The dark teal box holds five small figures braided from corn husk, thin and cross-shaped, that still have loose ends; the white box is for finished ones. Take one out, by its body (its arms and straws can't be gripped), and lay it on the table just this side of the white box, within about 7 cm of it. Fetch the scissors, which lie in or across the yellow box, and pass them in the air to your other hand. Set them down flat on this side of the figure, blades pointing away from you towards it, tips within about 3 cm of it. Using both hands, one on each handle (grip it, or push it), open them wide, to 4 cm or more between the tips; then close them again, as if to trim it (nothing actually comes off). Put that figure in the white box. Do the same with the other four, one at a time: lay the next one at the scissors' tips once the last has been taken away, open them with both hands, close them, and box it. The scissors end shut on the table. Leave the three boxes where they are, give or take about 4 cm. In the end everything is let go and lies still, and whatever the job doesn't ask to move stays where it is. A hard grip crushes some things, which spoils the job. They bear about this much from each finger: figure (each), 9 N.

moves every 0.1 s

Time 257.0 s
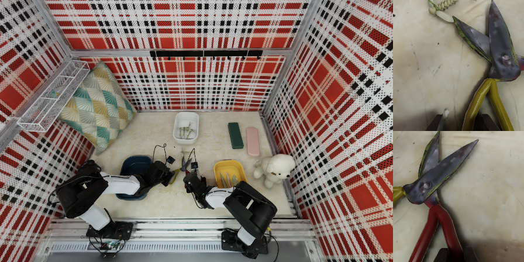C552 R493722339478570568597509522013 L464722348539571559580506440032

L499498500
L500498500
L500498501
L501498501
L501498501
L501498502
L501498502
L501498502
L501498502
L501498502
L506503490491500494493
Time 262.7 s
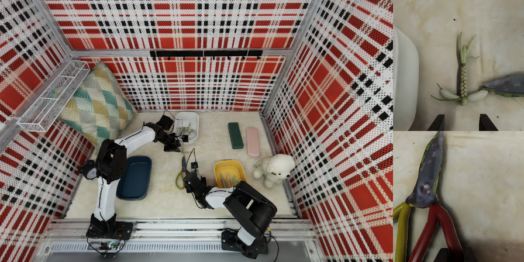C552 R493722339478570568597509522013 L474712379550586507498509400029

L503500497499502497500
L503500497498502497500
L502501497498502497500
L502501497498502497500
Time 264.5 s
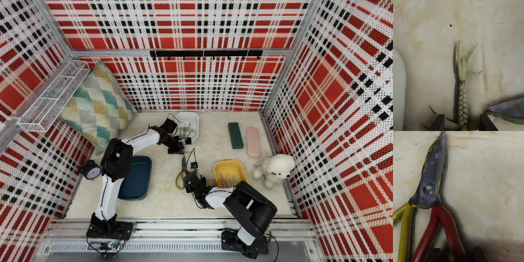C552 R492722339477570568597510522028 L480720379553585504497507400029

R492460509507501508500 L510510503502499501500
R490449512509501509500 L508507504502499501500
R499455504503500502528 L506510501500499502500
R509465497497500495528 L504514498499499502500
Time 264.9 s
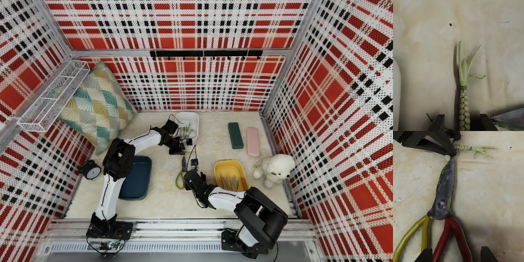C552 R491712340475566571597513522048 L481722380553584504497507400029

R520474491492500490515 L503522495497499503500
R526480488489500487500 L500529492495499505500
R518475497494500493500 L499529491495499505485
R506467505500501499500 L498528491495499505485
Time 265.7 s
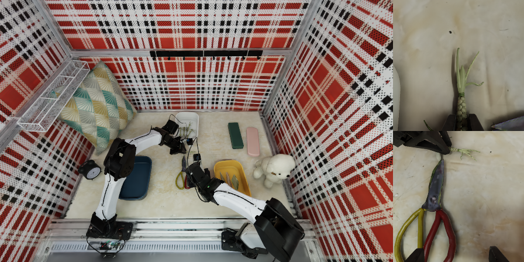C552 R497703338481573565598507521055 L482722380556583503496506400010

R496483507504500503500 L497477498502497504500
R496483507504500504500 L496447501505496504500
R496483507504500504500 L495422509512485502500
R495483508505500504500 L496400518520476499500
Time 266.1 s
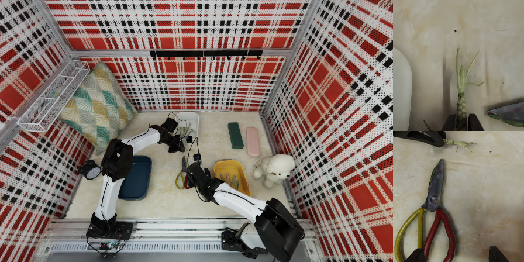C552 R497702338480573565597507521055 L480713381553585509502509400010

R495484507505500503500 L495419542522473498500
R496487505504500503500 L494453563519473499500
R498492504503501502500 L489478580516472500500
R499496503 L483487586515471501500
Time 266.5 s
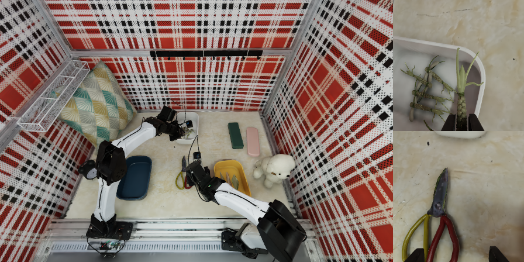C552 R496699339479571567597509522055 L481695394552579534521527406010

R499498502 L482487590519467499500
R500499502 L486481595525465496500
L498499585526466494500
L506520574525468494500
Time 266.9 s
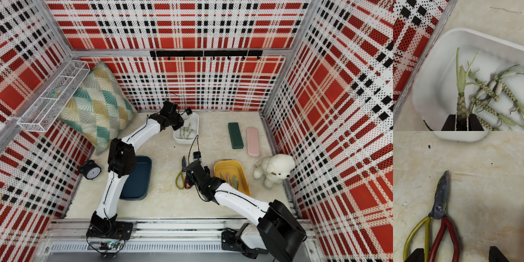C552 R496698340478570568597509522055 L478698423537568563549543424010

L509539552517474496500
L512543536512480498500
L513525522509488498500
L512506516509494497500
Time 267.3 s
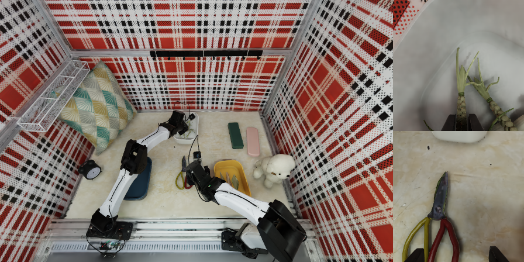C552 R496698340479570568597509521055 L480718431526566571558548434010

L506491513508496497500
L503492510506496497500
L503492508505497498500
L503492507505497498500
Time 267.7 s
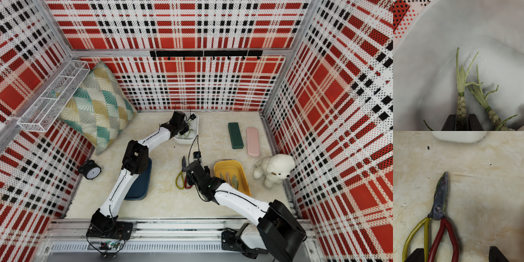C552 R496698340479570568597509521055 L481718432526565572558548435010

L503491507505497498500
L503491507505497498500
L503491507505497498500
L503491507505497498500
L502491506504497498500
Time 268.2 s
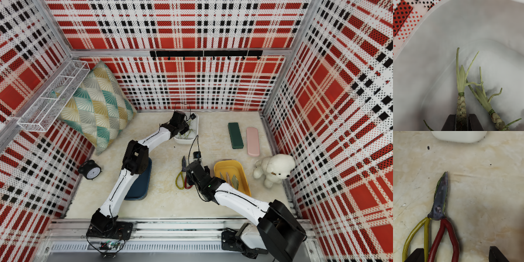C552 R496698340479570568597509521055 L481718433526564573559549436010

L501493505503497498500
L500495503502498499500
L500498502
hold
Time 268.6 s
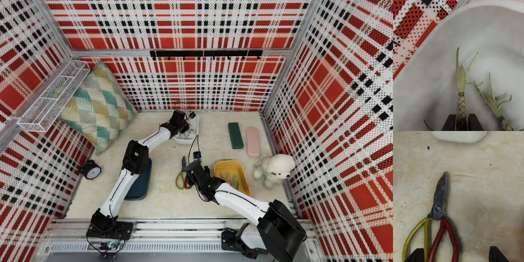C552 R496698340479570568597509521055 L481716435525561575562550439010

hold
L500502498
L501501498
L501501498
L501501498
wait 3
L500502499499500500511
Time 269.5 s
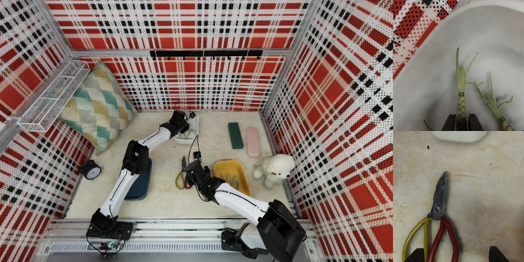C552 R496698340479570568597509521055 L481716435525561575562550439010

L500502499499500500511
L503480493499499499507
L505457488
L496442470491493493500
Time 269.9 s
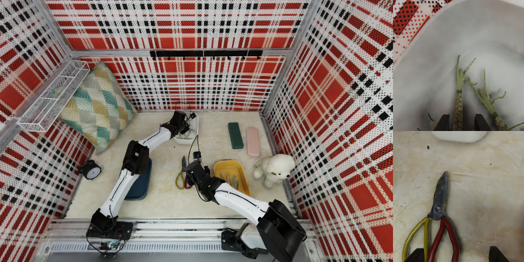C552 R496698340479570568597509521055 L481717433524563574562549438021

L486425456485488487500
L476416444480483483500
L471421438477481481500
L472447434474482482539
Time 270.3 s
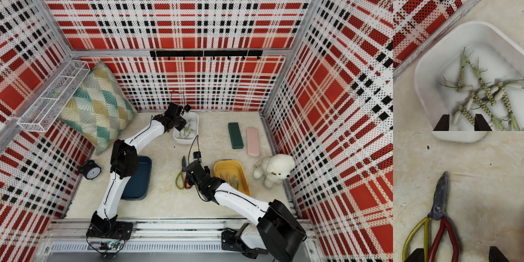C552 R496698340479570568597509521055 L476693418523572565576528442030

L473474431470483485539
L477494439471486488521
L480500449474487491500
L484491467484492493500
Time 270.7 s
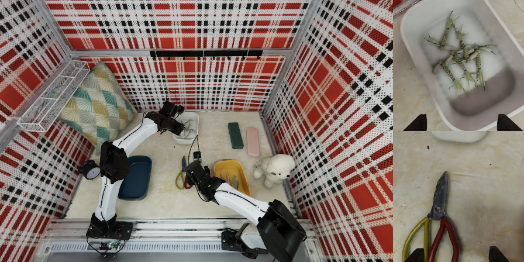C552 R496698340479570568597509521055 L471692402524584548585506448060

L486477481494495495500
L488473490499497496500
L490474494501498497500
L491480495
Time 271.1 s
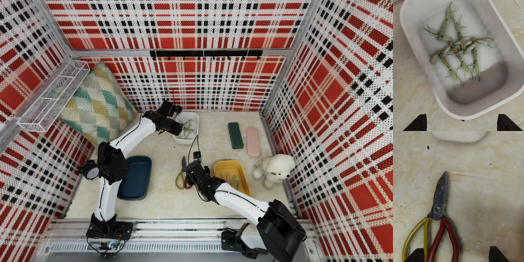C552 R496698340479570568597509521055 L470689400525585546587502450060

L491484496
L492484496
L492484496
L493485497
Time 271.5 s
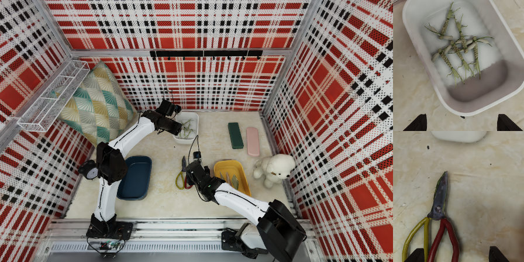C552 R496698340479570568597509521055 L469687399525585546587501451060

L495489498
L498496498
L500503499
L500506499
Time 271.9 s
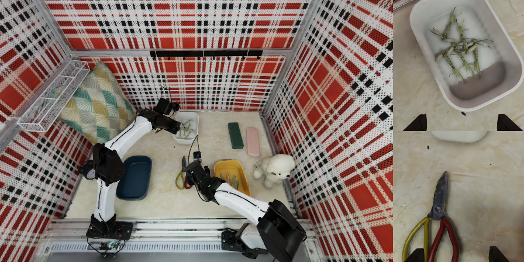C552 R496698340479570568597509521055 L468684399526584547587501451060

L501505500
L501504501
L501503501
L501503501
L501503501
L501503501
L501503501
L501503501
L501503501
L501503501
L501503501
L501502501
L501503501
L501502501
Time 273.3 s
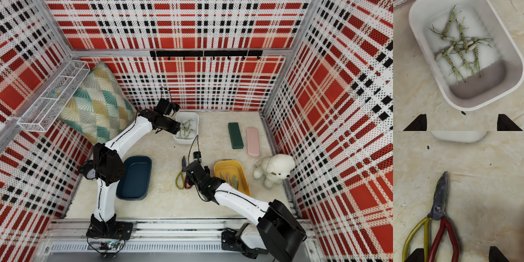C552 R496698340479570568597509521055 L468685399525585547587501451060

hold
hold
hold
L500498501
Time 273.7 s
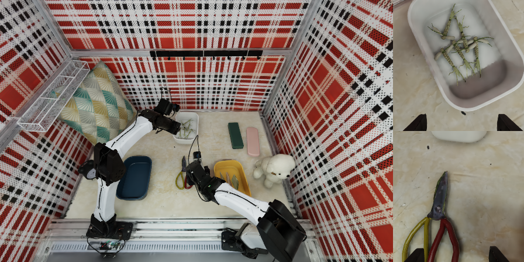C552 R496698340479570568597509521055 L468686399525585546587501451060

done
